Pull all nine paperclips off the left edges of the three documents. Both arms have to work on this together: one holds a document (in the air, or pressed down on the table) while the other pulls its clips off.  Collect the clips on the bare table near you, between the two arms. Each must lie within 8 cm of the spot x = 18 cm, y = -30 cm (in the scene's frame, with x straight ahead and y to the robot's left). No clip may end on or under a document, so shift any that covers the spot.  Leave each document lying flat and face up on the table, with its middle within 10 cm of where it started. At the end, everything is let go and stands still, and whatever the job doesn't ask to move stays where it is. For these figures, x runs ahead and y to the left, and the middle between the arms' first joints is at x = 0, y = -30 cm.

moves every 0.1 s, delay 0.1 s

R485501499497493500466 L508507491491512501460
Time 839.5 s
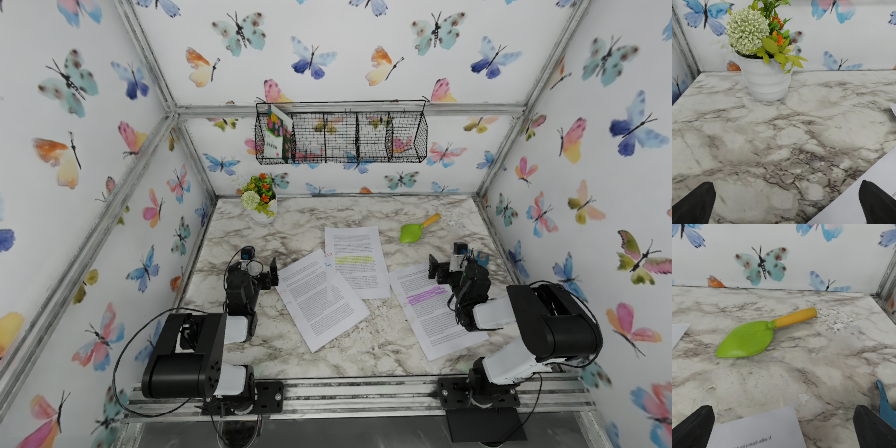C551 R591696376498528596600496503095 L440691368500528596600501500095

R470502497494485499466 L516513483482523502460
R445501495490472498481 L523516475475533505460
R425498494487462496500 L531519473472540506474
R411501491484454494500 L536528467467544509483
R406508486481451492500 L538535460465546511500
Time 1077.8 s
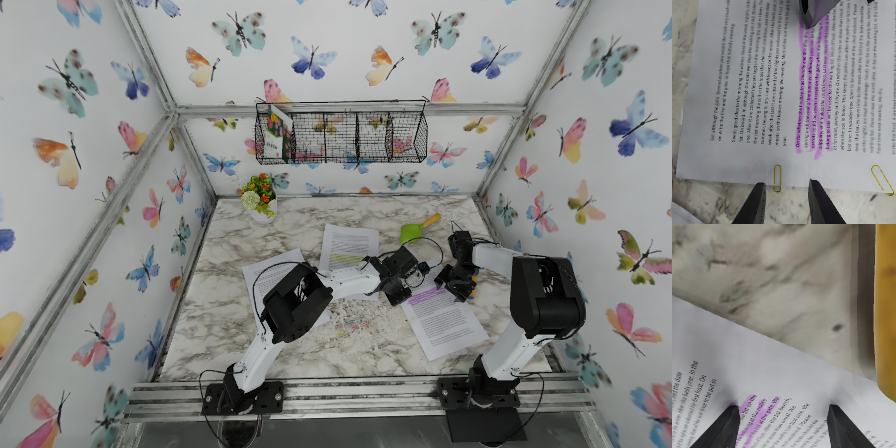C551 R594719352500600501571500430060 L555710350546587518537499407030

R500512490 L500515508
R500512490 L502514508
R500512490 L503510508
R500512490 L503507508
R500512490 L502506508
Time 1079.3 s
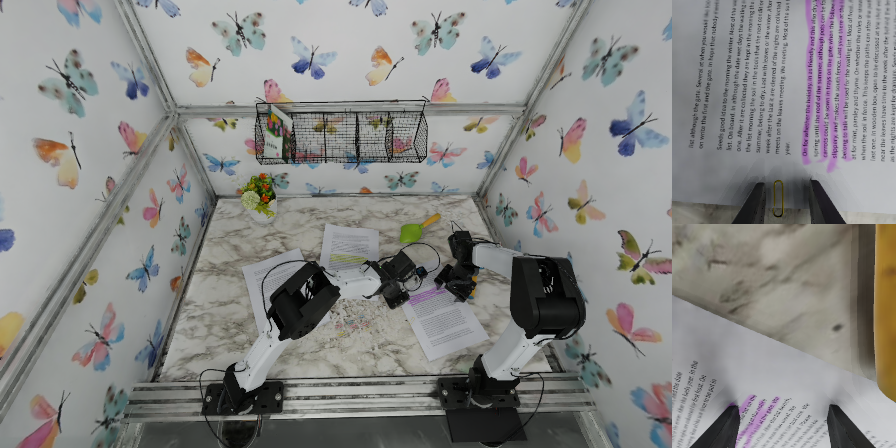C551 R594719352500600501571500430060 L555717351546587517536499407030

R500512490 L498505503
R500512490 L498505503
R500512490 L498505503
R500512490 L498505503
R500512490 L498504502
R500512490 L498504502
R500512490 L498504502
R500512490 L498504502
R500512490 L498504502
R500512490 L498504502
R500512490 L498504501
R500512490 L498504501
R500512490 L498504501
R500512490 L498504502
R500512490 L498504502500499502470
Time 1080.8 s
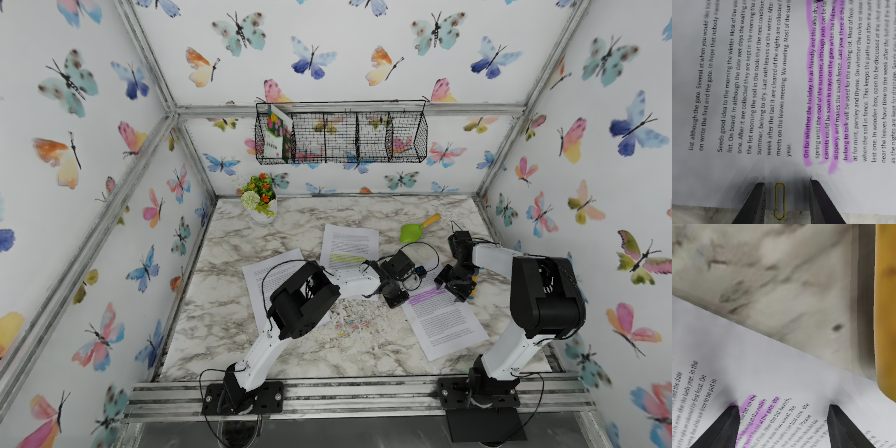C551 R594719352500600501571500430060 L555717351547587516536498407030

R500512490 L498504502500499502470
R500512490 L497505500500499502488
R500512490 L497505497499500502494
R499512490 L497505497499500502494
R499512490 L497505497499500502494
R500512490 L496498498
R500512490 L496492499
R499512490 L490492499
R500512490 L484492499
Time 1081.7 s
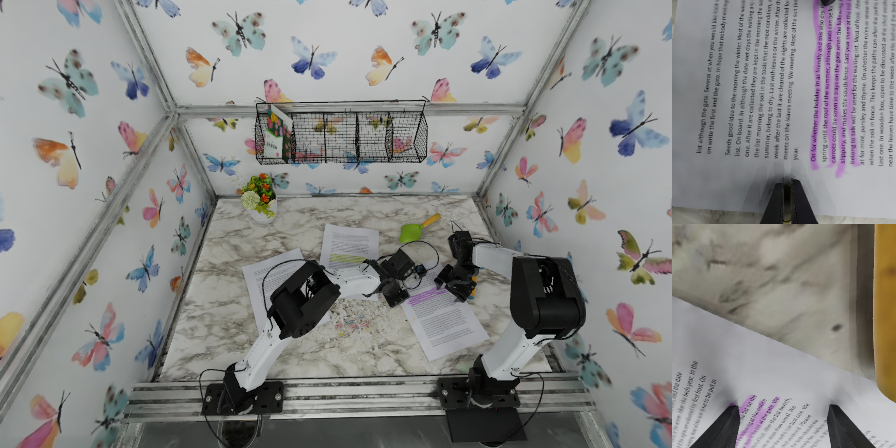C551 R594719352500600501571500430060 L555717352547587517537498407007

R500512490 L477492499
R500512490 L469492499
R500512490 L465486500500499503494
R500512490 L459482500499498505494
R500512490 L458477500498497507494
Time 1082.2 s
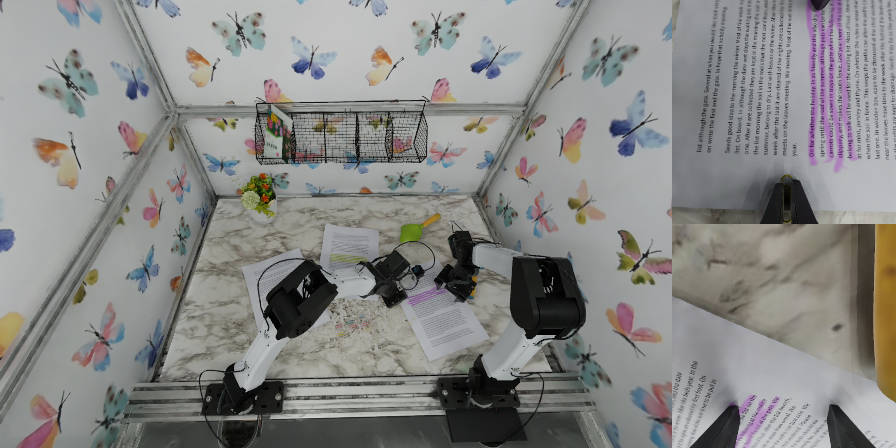C551 R594719352500600501571501430060 L553717352551584516534498406007

R500512490 L461473501498496507494
R500512490 L480473497500499503494
R500512490 L494472492
R501512490 L500472491501502497494
R501512490 L502472492501502497494
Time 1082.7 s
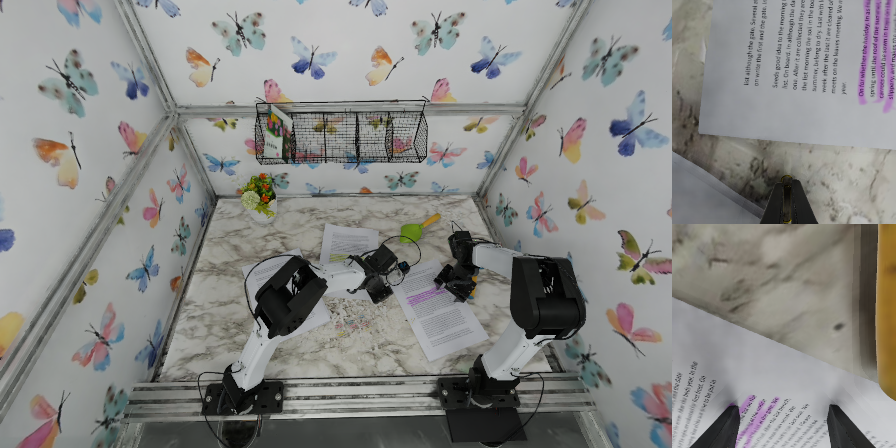C551 R594719352500600501571501430060 L541717355542589517539499408007

R500512490 L502472492501502497494
R500512490 L504472494502502496494
R500512490 L506475497502502495494
R501512490 L506483499502501496494
R501512490 L504493500
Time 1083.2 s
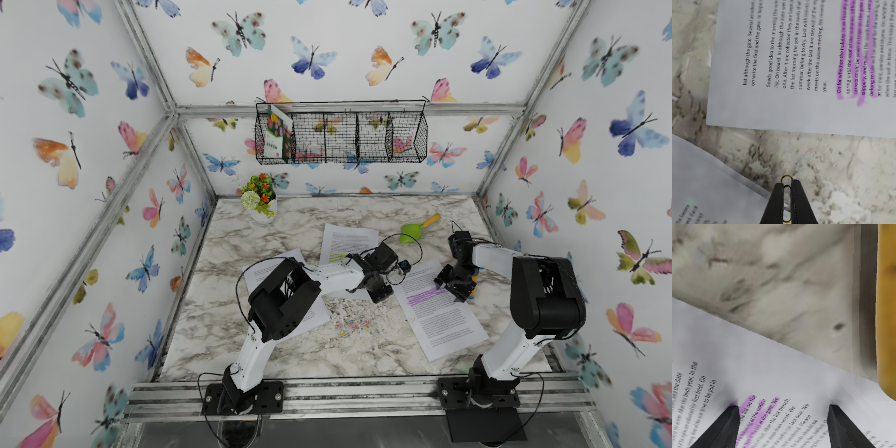C551 R594719352500600501571501430060 L541710353544588518538500408007

R500512490 L503500500
R500512490 L502501500
R500512490 L502501500
R500512490 L502501500
R501512490
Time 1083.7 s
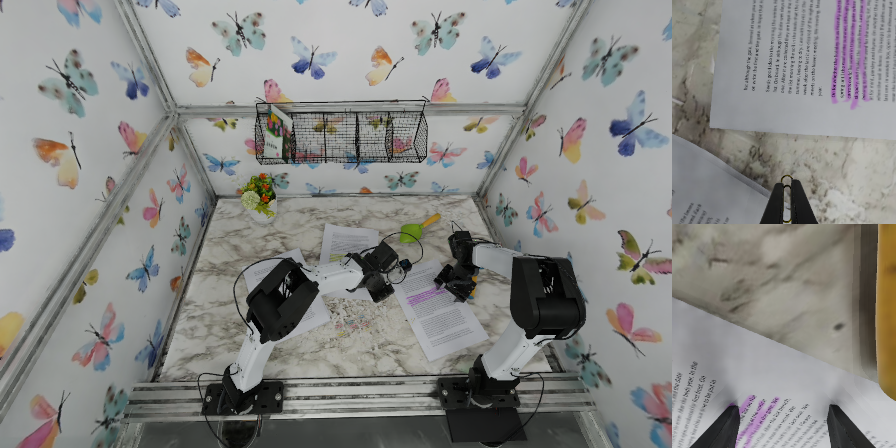C551 R594719352500600501571501430060 L542710353544588517538499407007

R501512490
R500512490
R500512490
R500512490
R500512490
R501512490
R501512490
R500512490
R500512490
R500512490 L491493489
R501512490 L482485477
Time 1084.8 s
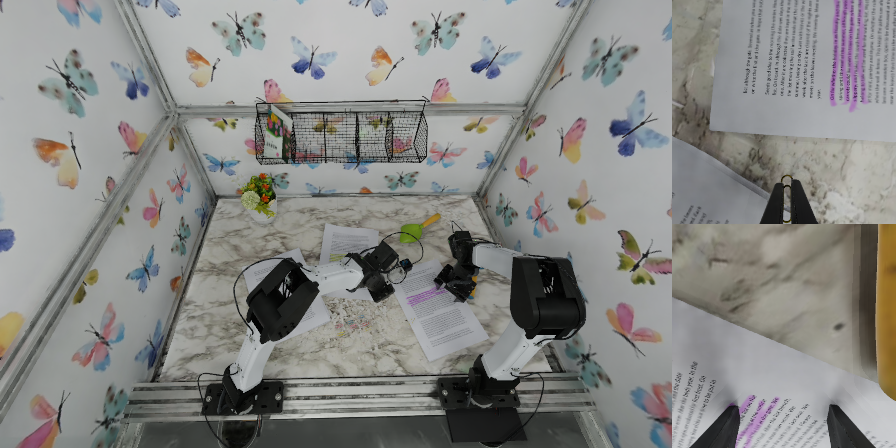C551 R594719352500600501571501430060 L542710353545588517538499407007

R501512490 L467485458
R500512490 L460480448
R500512490 L456483444502499497494
R500512490 L457489447503498497494
R501512490 L465500460503497498494
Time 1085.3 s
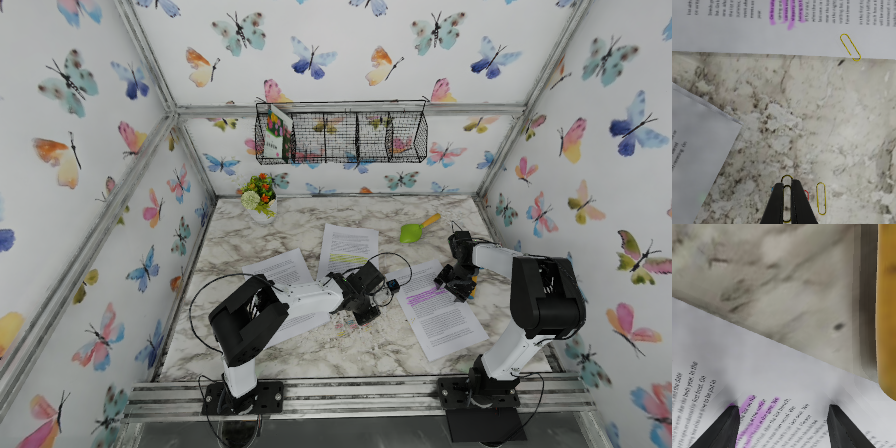C551 R594719352500600501571501430060 L526707329544589513534497406007

R501512490 L473508471503497498494
R500512490 L484515485503496498494
R500512490 L489519493503496498494
R500512490 L496516500503496498494
R500512490 L499514504504497498494
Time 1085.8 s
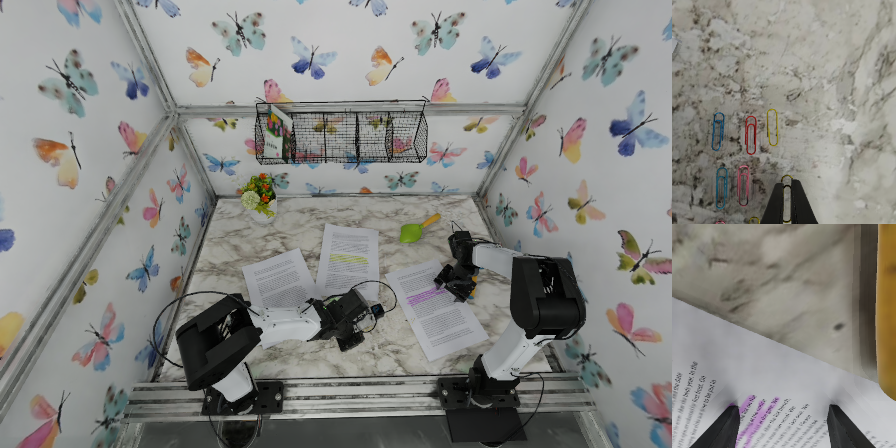C551 R594719352500600501571501430060 L518714318545589513534496406007

R500512490 L501509505503497498494
R500512490 L499508505502497500494
R501512490 L498505504502497501514
R501512490 L497504504501498501514
R500512490 L496504503501498502512
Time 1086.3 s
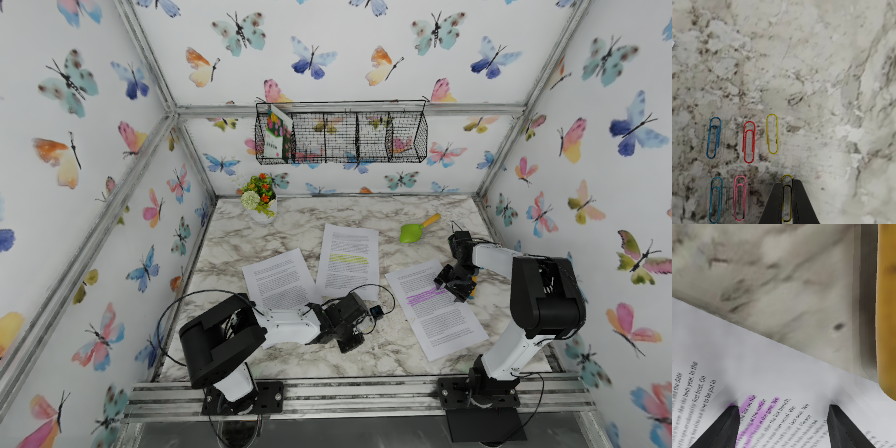C551 R594719352500600501571501430060 L519715319547587515535497406019

R500512490 L495505502501498502500
R500512490 L495504502
R500512490 L496504502
R500512490 L498502501
R500512490
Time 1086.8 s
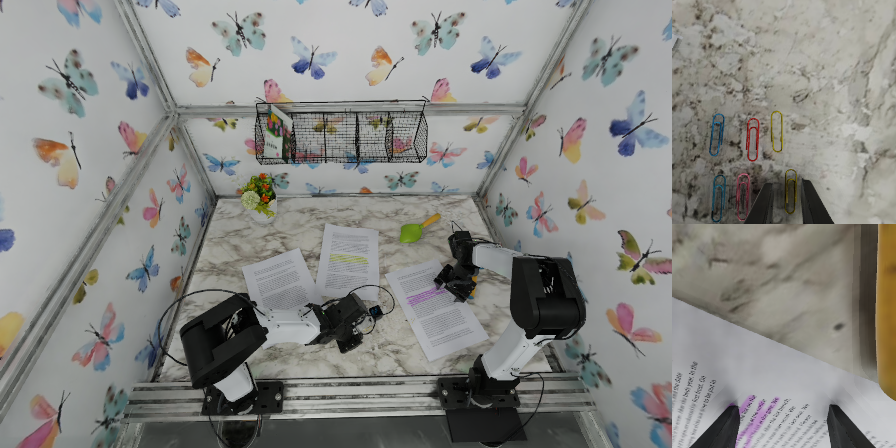C551 R594719352500600501571501430060 L518716320546588516536499407020

R500512490
R500512490
R501512490
R500512490
R500512490
R500512490
R500512490
R500512490
R501512490
R500512490
R500512490
R500512490 L507484502
R500512490 L515468504
R501512490 L532467508500493499510
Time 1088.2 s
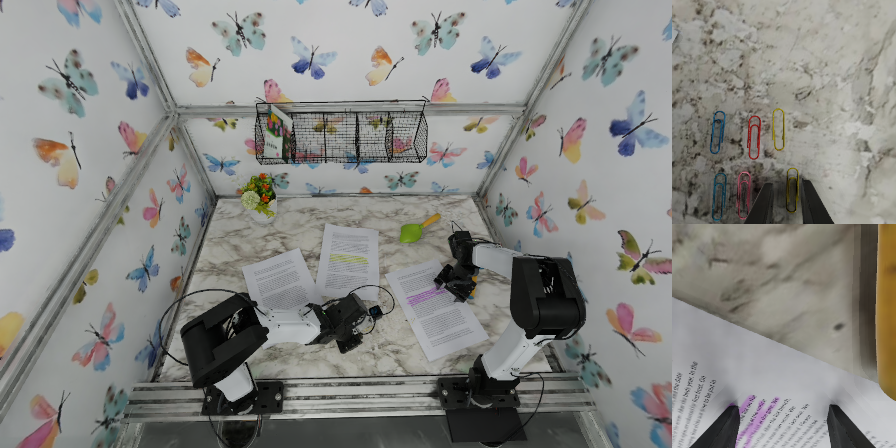C551 R594719352500600501571501430060 L519715320544588516537498407020

R501512490 L546471511501486498510
R500512490 L549487511500480500506
R500512490 L546502513498476503500
R501512490 L545504516498473504500
R501512490 L546499518499472502500
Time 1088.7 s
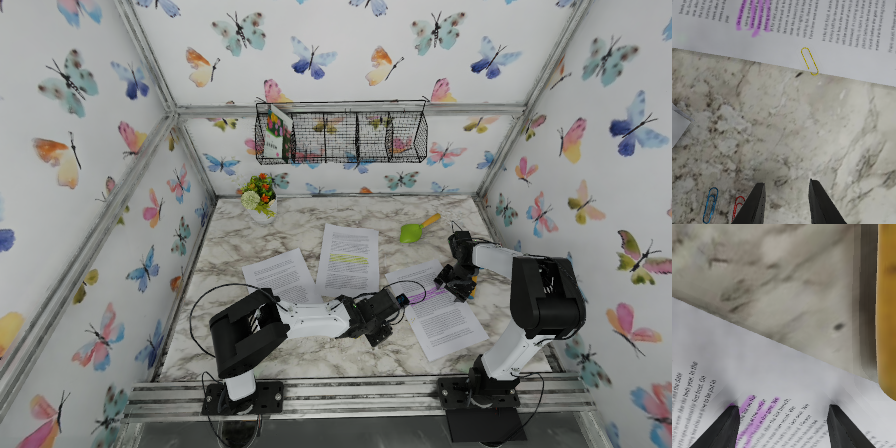C551 R594719352500600501571501430060 L540709324542587524553498415030

R500512490 L547497518500472501500
R500512490 L545498517501473502500
R500512490 L534503514500477503500
R500512490 L523507511500482504500
R501512490 L508512508500488505500
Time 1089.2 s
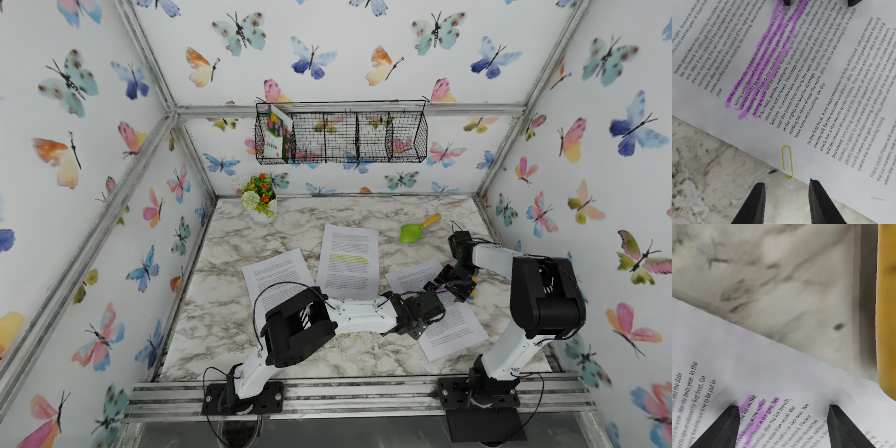C551 R594719352500600501571501430060 L560708330536587535574496433030

R500512490 L502515506501492504500
R500512490 L499516504501495504500
R500512490 L501516502501497503500
R500512490 L502512502
R500512490 L503509502
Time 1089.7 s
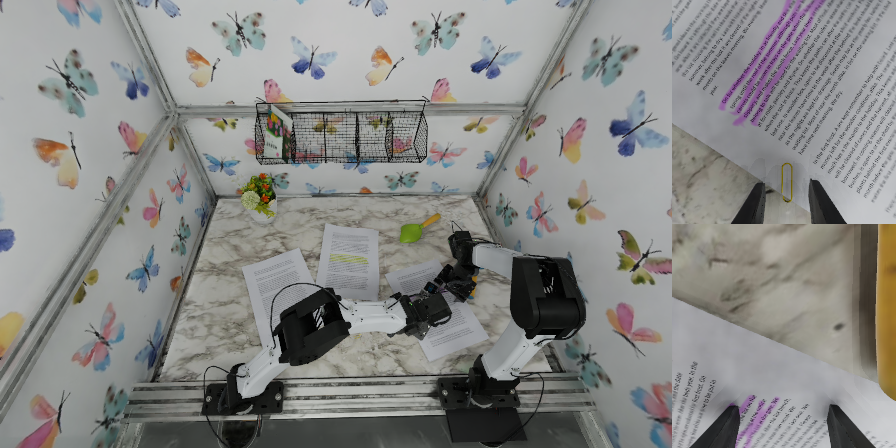C551 R594719352500600501571501430060 L560715331530589535578499438030

R501512490 L504506503
R500512490 L504506503
R500512490 L502509502
R500512490 L499512501
R500512490 L498511500
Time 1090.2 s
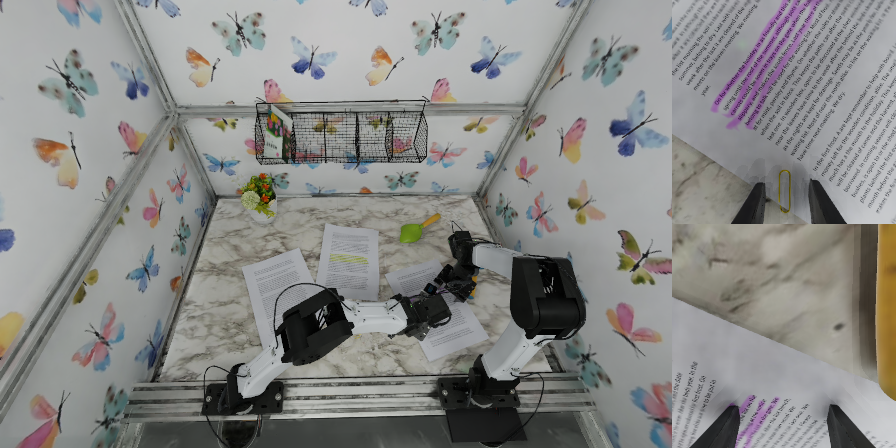C551 R594719352500600501571501430060 L561716331531588536578498438030

R500512490 L498510500
R501512490 L499507501
R500512490 L499506501
R500512490 L498506501
R500512490 L498506501
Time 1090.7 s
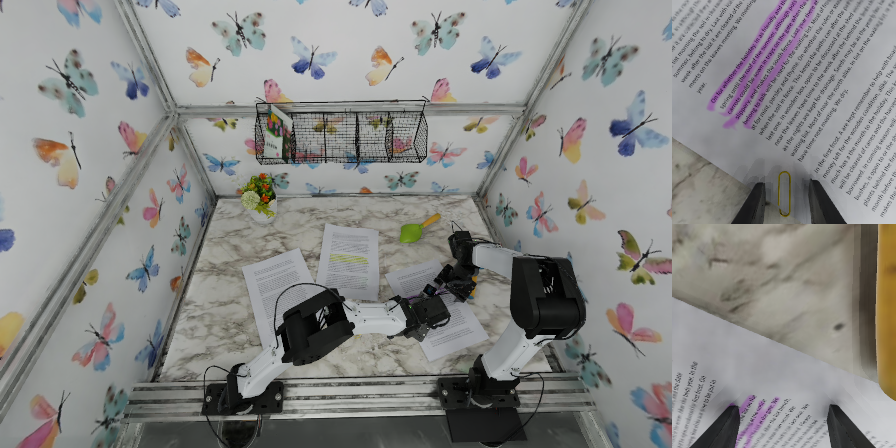C551 R594719352500600501571501430060 L561717331531588536578498438030

R500512490 L498506501
R500512490 L498505501
R501512490 L498505501
R500512490 L498505501
R500512490 L498505501
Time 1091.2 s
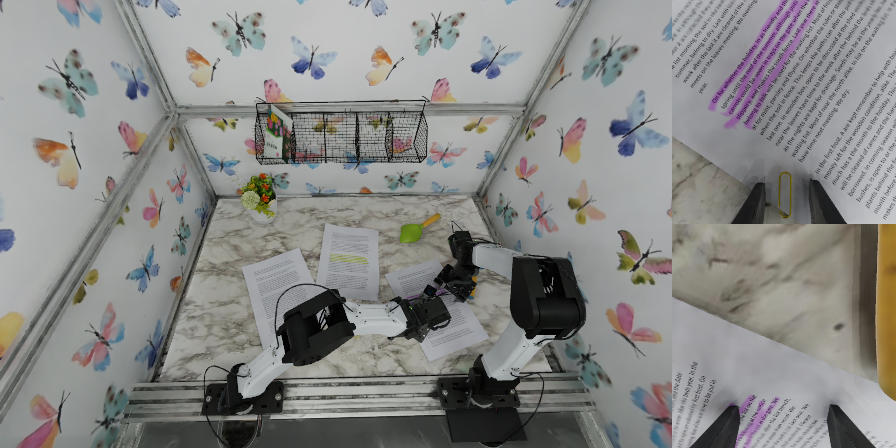C551 R594719352500600501571501430060 L561717331531587538578499438030

R500512490 L498505500
R501512490 L499505500
R500512490 L499505499
R500512490 L499504499
R501512490 L499504498
R500512490 L499504498
R500512490 L499504498499501500470
R500512490 L499504499499501500470
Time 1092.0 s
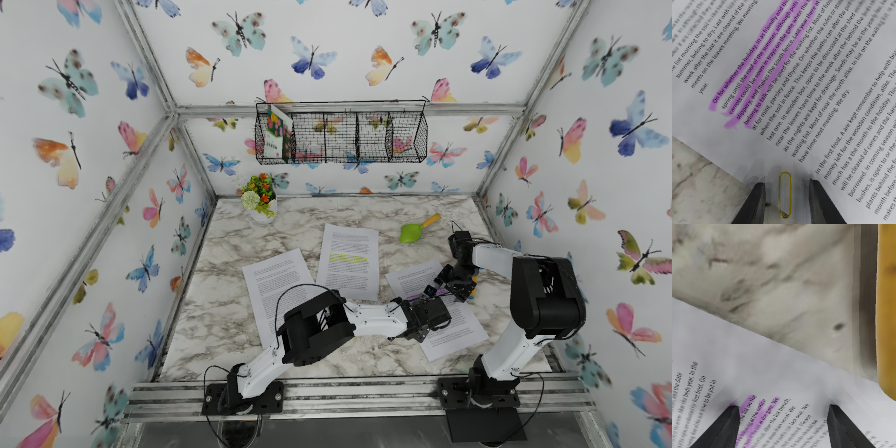C551 R594719352500600501571501430060 L562717331531587539578500438013

R500512490 L496505500499500502488
R500512490 L498505497498501501494
R500512490 L498505497498501501494
R500512490 L498505497497501501494
R500512490 L498498498
R500512490 L497491498
R500512490 L492491495
R500512490 L487491492
R500512490 L481491487
R500512490 L475491484497501501494
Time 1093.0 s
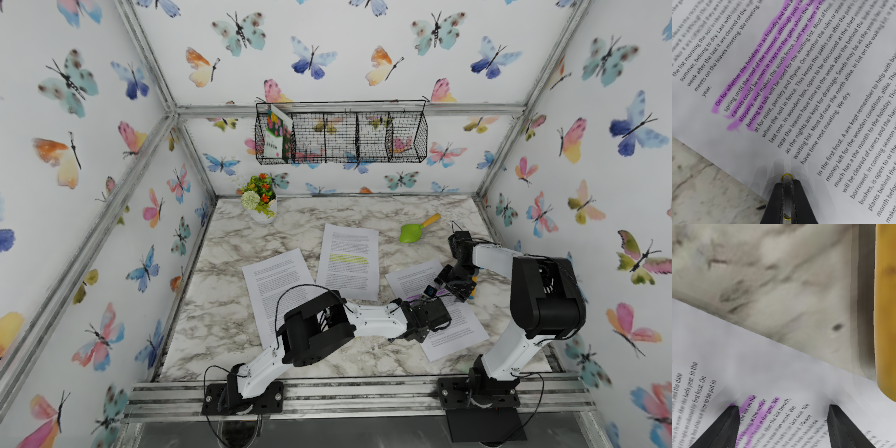C551 R594719352500600501571501430060 L561717331533586540579499438007

R500512490 L471486481497501503494
R500512490 L466481480497501505494
R500512490 L465477481497501508494
R501512491 L468472483497501507494
R501512491 L483472490498501503494
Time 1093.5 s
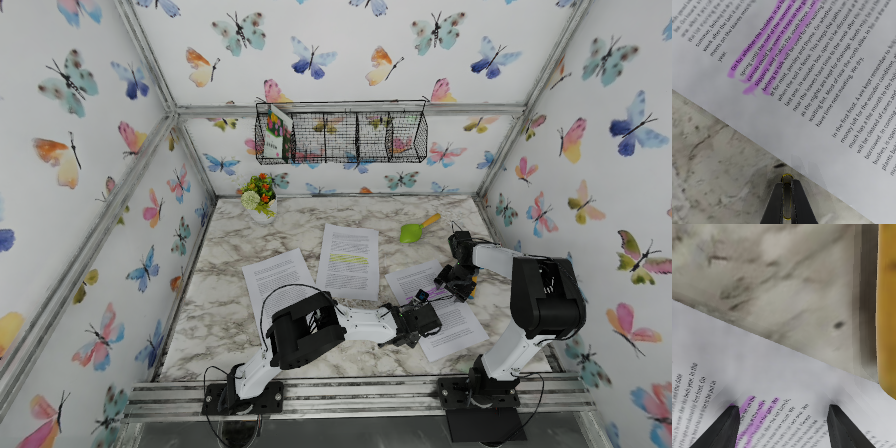C551 R594719352499600501571501430060 L553717327529588538579501438007

R501512491 L493471494
R501512491 L499471496500500496494
R501512491 L501471497500500495494
R501512491 L502471497501501495494
R501512491 L504472497501501495494
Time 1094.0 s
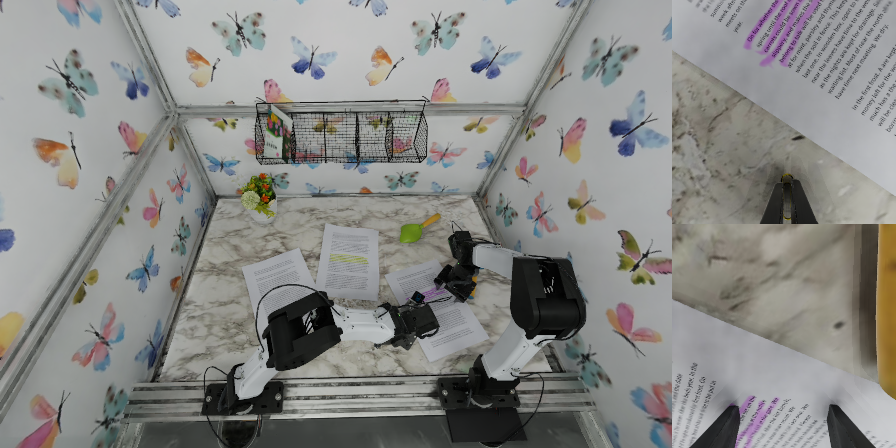C551 R594719352499600501571501430060 L550716326526589537579503438007

R501512491 L506477498501501495494
R501512491 L505486499500501496494
R501512491 L504494500
R501512491 L503499501
R501512491 L502499501
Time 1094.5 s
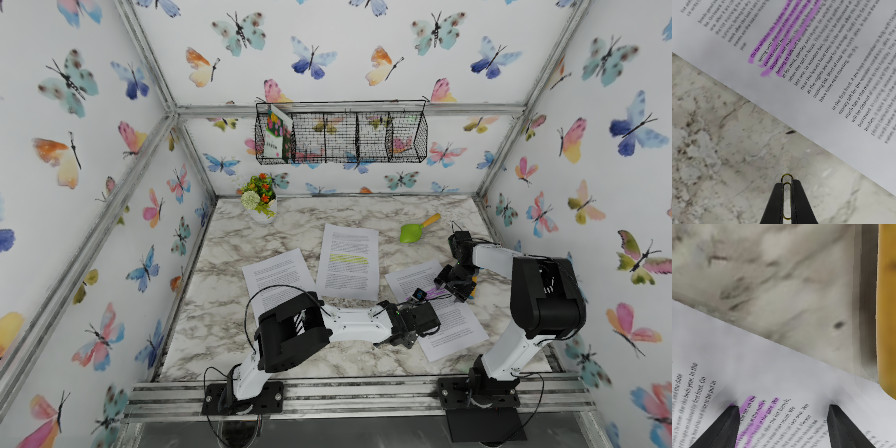C551 R594719352499600501571501430060 L551710325530588537578500438007

R501512491 L502499501
R501512491 L502499501
R501512491 L502499502
R501512491 L502499501
R501512491 L502499501
R501512491 L502499501
R501512491 L502499501
R501512491
R501512491
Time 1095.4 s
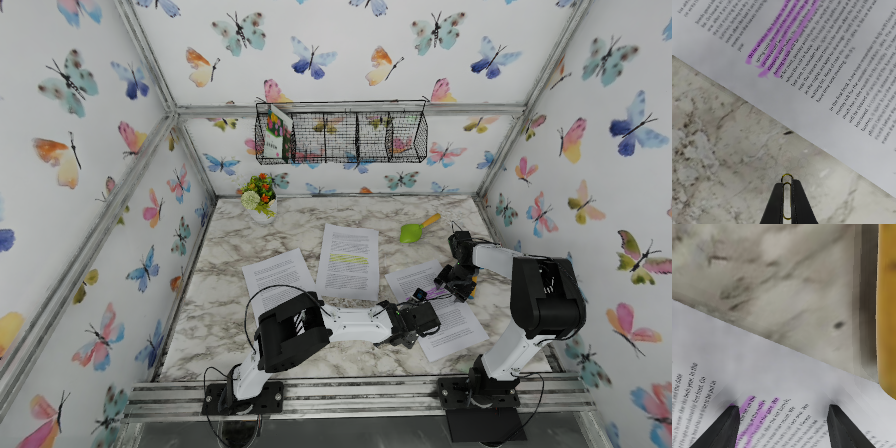C551 R594719352499600501571501430060 L551710325530588537578499438007

R501512491
R500504495 L486492498501505500494
R500496499 L472485495501510500494
R500489500 L456486491501516501494
R500482500 L451489492501520500494
R500476495 L450498492500522500494
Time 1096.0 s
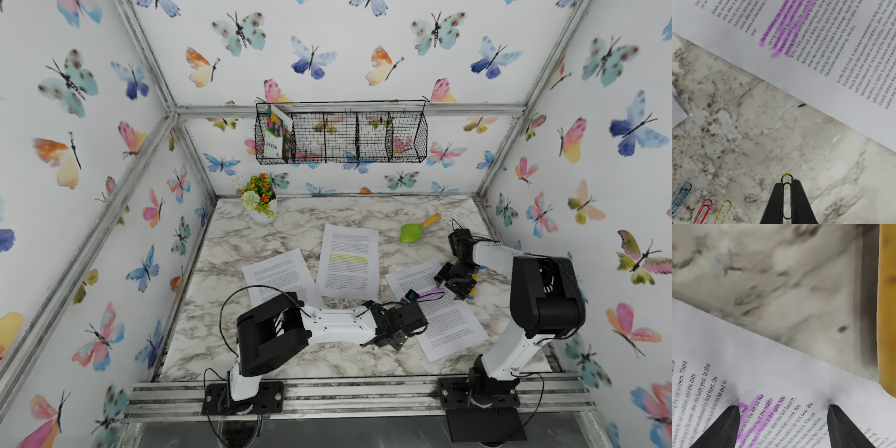C551 R594717354499600502571502430060 L540705322535587534571499430007

R500472491497500499500 L450504489500524501494
R500466492 L452505488500525501494
R500463493 L453503487500526500494
R501465492 L457506487500525499494
R501468490 L459511487500524500494
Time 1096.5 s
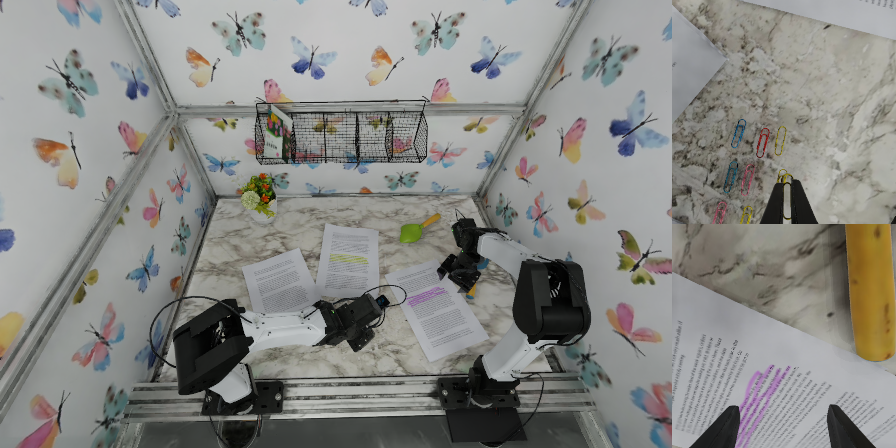C551 R594706355499600502571502430060 L518705319542587524552499414007

R501472489 L472519488500519500494
R500474490 L482524490500514501494
R500480490 L491524492500509500494
R500485491 L495522495500506499494
R500490491 L497521497499504499494
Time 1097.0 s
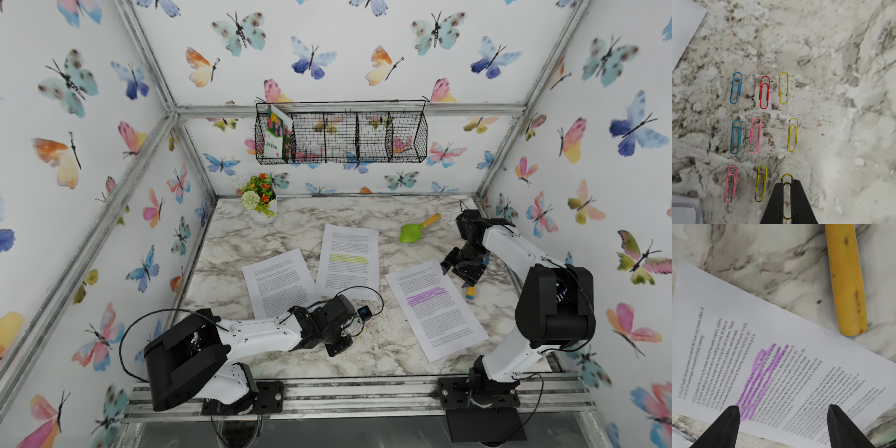C551 R594698354499600500571500430060 L509711316545587519539500408007

R500493493 L497522498
R500493495 L498518498
R500493496 L498514497
R500493496 L498509498499501501514
R501494497 L497510497498501502514
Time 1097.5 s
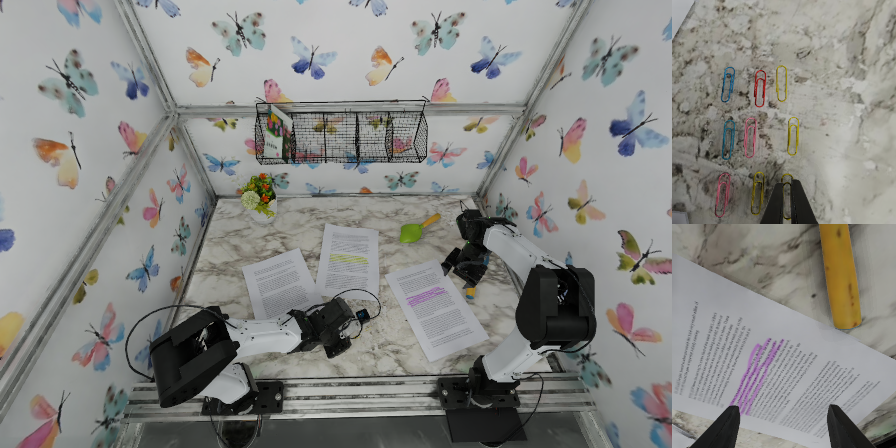C551 R594697353499600499571499430060 L510714317547586519537500407008

R500496498 L495511496498501503512
L495511496498501503500
L495509496498501502500
L497506497
L499503499
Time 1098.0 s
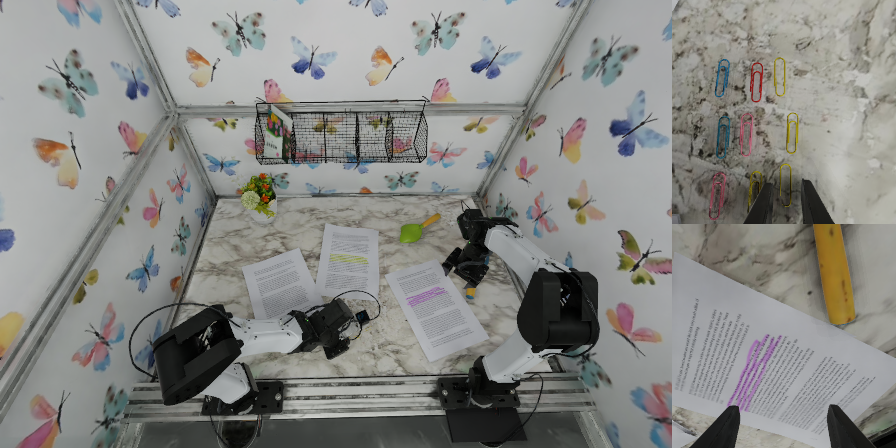C551 R594696352500600499571499430060 L509716316545587517537499407020

hold
hold
hold
hold
L492481502
L485463504
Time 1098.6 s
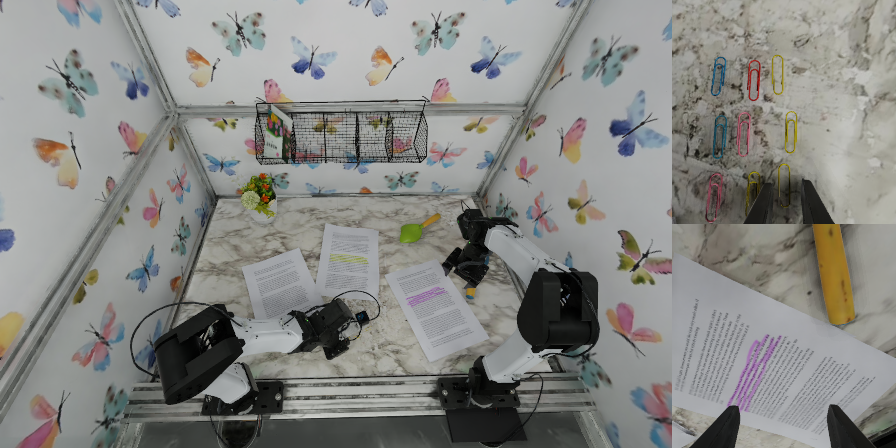C551 R594696352500600499571499430060 L508717316545588516536499407020

L460462510498498506540
L442470515496498510540
L420492514492497518531
L410506507488499522511
L411506504487501522506
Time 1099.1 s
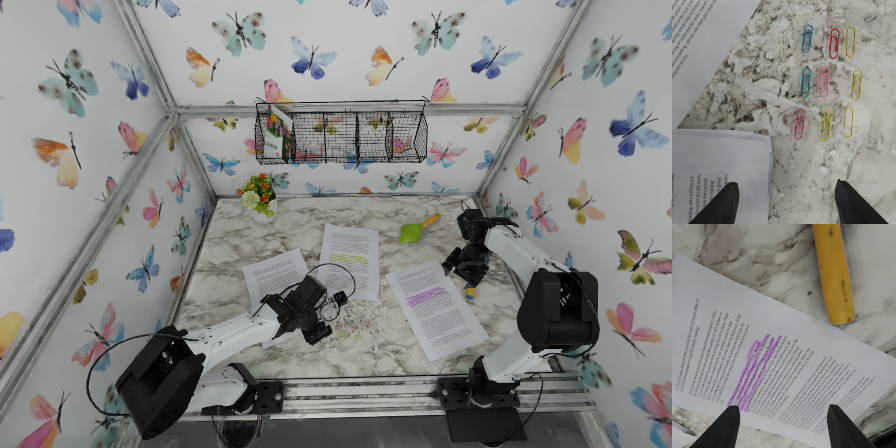C551 R594696352500600499571499430060 L485708325533593518548500412069

L415501506488503520500
L418498508488504519500
L418499507487504519500
L423498506488505518500
L428497506489505517500
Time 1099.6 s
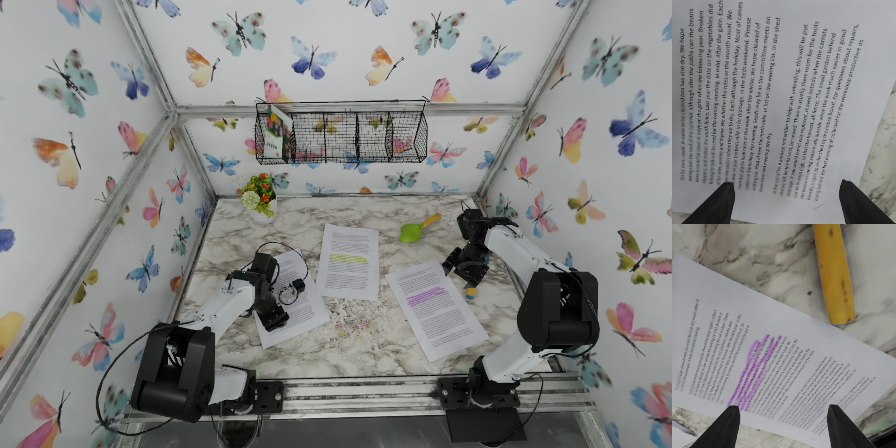C551 R594696352500600499571499430060 L451709333512599507555499417070

L447499502491506514500
L462502499492506510500
L478505495494506507500
L486507495495505504500
L490509497497503503500
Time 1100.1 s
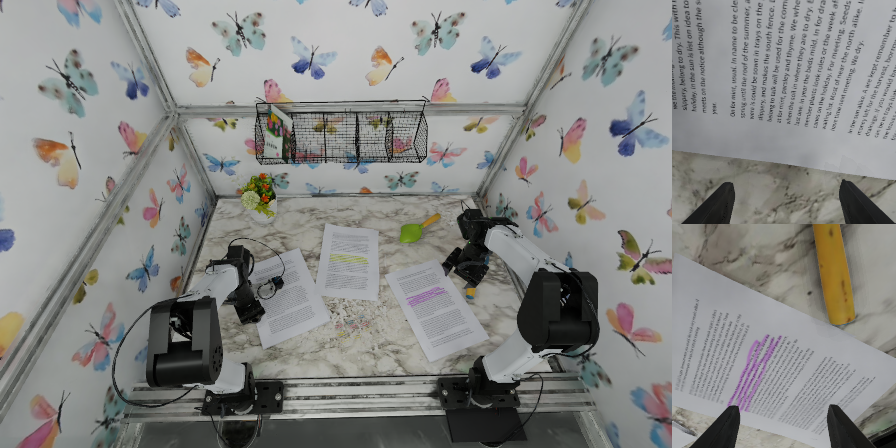C551 R594696352500600499571499430060 L437712335502600500552499415070

L493512497498502502500
L495513495498501502500
L496512494497501502500
L497510496497500502500
L497509496498500502500
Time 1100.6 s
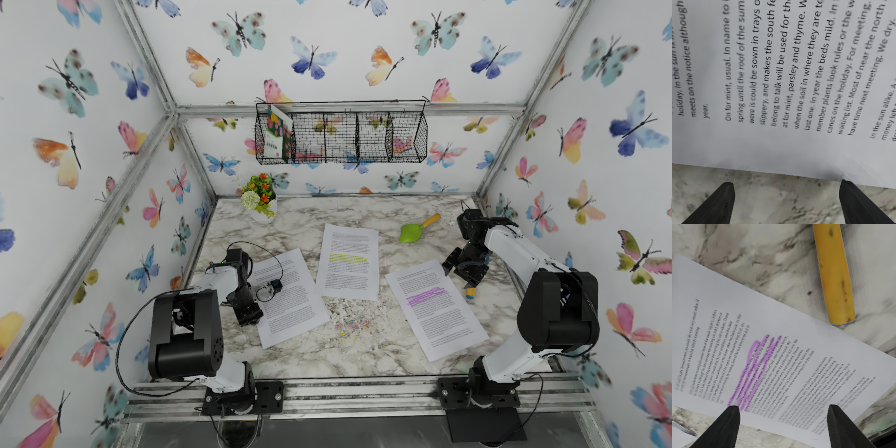C551 R594696352500600499571499430060 L435716335501600500551499414070

L498509494497500502500
L498509494497500502500
L498506494497500502500
L498505493497500501500
L498505493496500501500
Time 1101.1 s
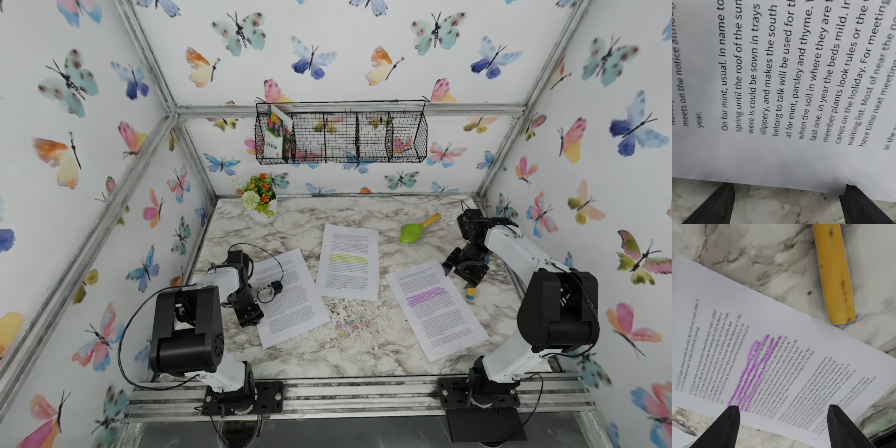C551 R594696352500600499571499430060 L435718335501600500551500414070

L498505493496500501500
L498505493496500502500
L498505493496500502500
L498505493496500502500
L498505493496500502500
L498505493496500502500
L498505493496500502500
L498505493496500502500
L498505493496500502500
L498505493496500502500
L499500496496500502500
L500495500496500502500
L495493494497500502500
L488490487497499502500
L489493487
L493495488
L499501488497501501500
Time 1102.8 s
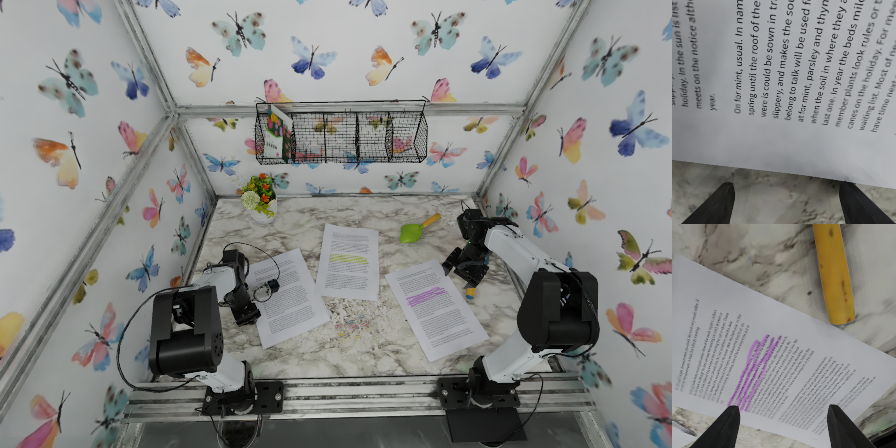C551 R594696352500600499571499430060 L433717335501600501552500415070

L500503489496501501500
L499504491497501501500
L499504494
L499504494
L499503492497500501500
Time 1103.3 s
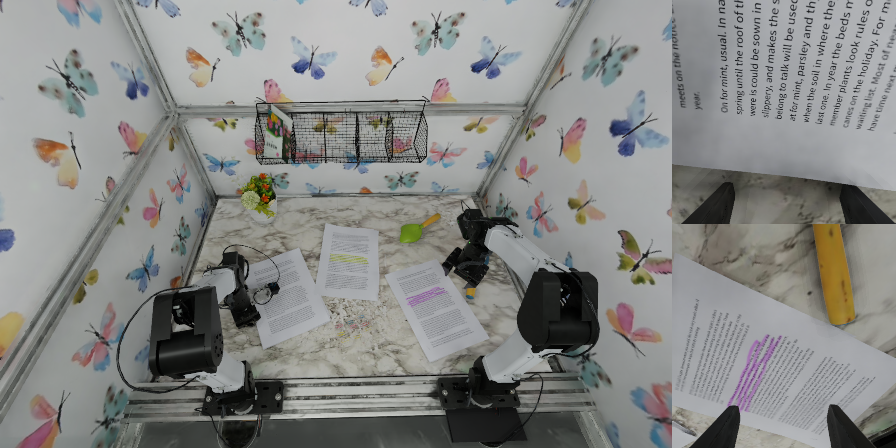C551 R594696352500600499571499430060 L433718334501600500551500414070

L504503494496500501500
L509503497496500501500
L513503499496500501500
L516503502496499500500
L519503504497498499500
L520503505497497498500
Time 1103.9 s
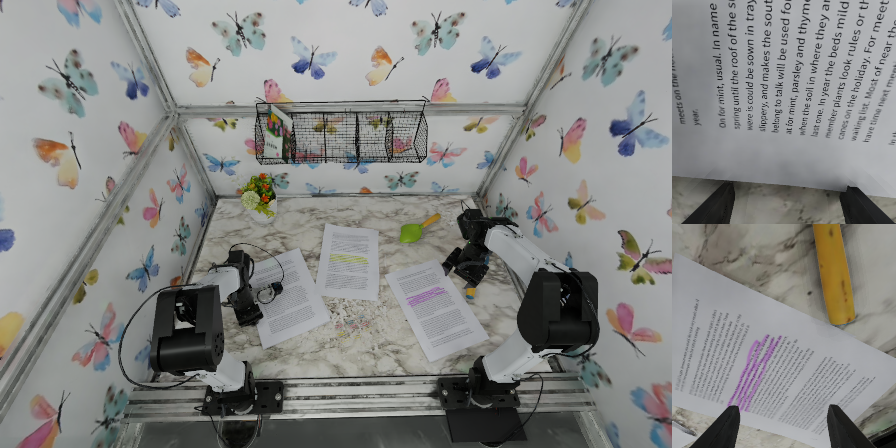C551 R594696352500600499571499430060 L435718336498600499549500413070

L522503506498497498500
L523503507499496497500
L525503509499496496500
L526503510500496495500
L527503511500496495500
